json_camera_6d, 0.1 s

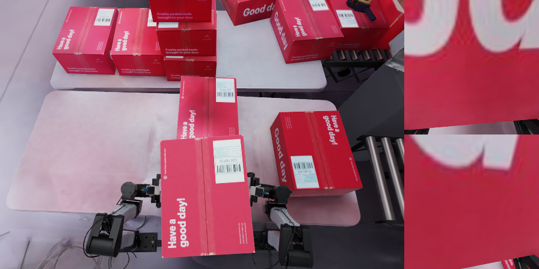R 149 227 1035, -99 -14 4, 14 -98 14, 95. L -125 246 1040, 100 0 -1, -1 97 -23, 95. Camera 1248, 1 -42 -91
{"right": {"position": [0.149, 0.227, 1.035], "rotation": [-0.019, -0.142, -0.990, 0.141, -0.980, 0.138], "gripper": 0.095}, "left": {"position": [-0.125, 0.246, 1.040], "rotation": [-0.008, -0.233, -0.972, -0.006, 0.972, -0.233], "gripper": 0.095}}

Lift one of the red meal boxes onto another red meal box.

{"right": {"position": [0.149, 0.218, 1.026], "rotation": [-0.020, -0.079, -0.997, 0.164, -0.984, 0.075], "gripper": 0.095}, "left": {"position": [-0.125, 0.228, 1.029], "rotation": [-0.023, -0.136, -0.990, 0.059, 0.989, -0.137], "gripper": 0.095}}
